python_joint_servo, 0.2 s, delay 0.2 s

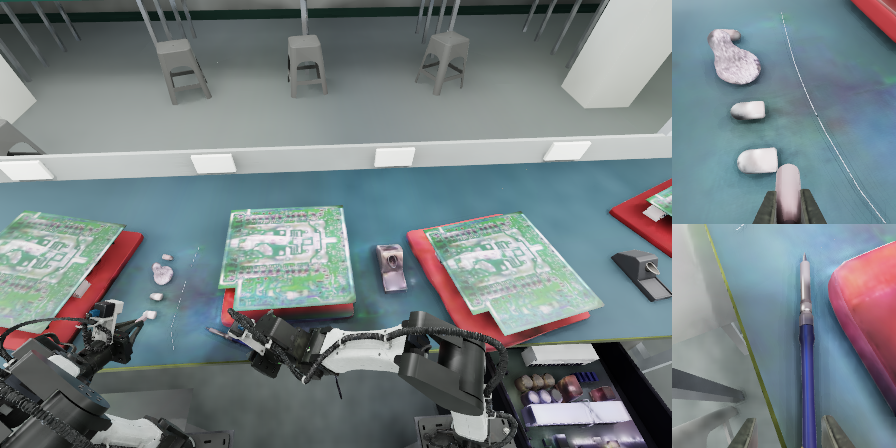R joints 68 112 66 3 -1 0, 194 163 63, 27 69 -67, 93 -38 -1, 33. L joints 57 88 35 -10 56 58, 271 467 66, 83 -25 -50, -28 -96 2, 13. Camera -62 -18 830, 64 -4 -77, -6 -100 0
right.servo_j([1.179, 1.955, 1.154, 0.058, -0.010, 0.003])
right.gripper.move(0.033)
left.servo_j([0.987, 1.544, 0.607, -0.178, 0.974, 1.012])
left.gripper.move(0.013)

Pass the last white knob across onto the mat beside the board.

right.servo_j([1.173, 1.956, 1.148, 0.081, 0.004, 0.006])
right.gripper.move(0.034)
left.servo_j([0.995, 1.577, 0.597, -0.140, 0.942, 1.026])
left.gripper.move(0.000)
